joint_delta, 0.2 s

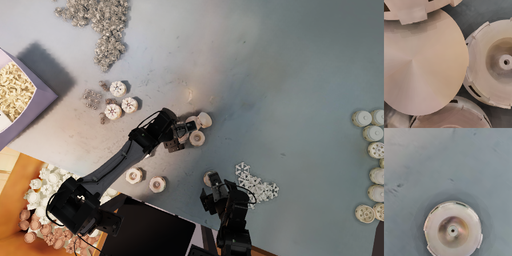R joints 12 77 44 -30 -15 -26, 291 -139 76, 37 36 -86, 67 -74 -2, 83. L joints -18 118 78 -24 18 29, 434 56 19, 30 -41 -86, -79 -61 2, 91. Camera 383 -11 897, 9 4 -99, 36 -93 0

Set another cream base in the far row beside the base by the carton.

R504509505506508500501 L498497483519495495501
